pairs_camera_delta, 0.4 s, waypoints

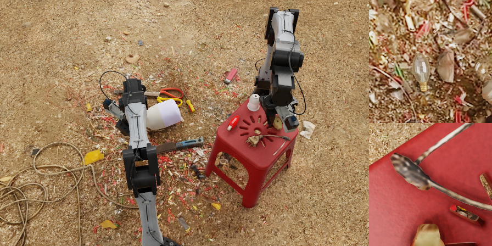R 290 -5 1390, 5 75 66, -96 21 -17, 40. L -203 20 1571, -27 36 89, 52 -72 45, 44. Camera 1452, 0 -53 -85

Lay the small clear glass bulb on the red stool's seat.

R: position x=+0 y=+0 z=+0 rotation rx=+0.0 ry=+0.0 rz=-0.1 grip=+1 | L: position x=-13 y=+12 z=+16 rotation rx=-1.3 ry=-2.9 rz=-3.7 grip=+1
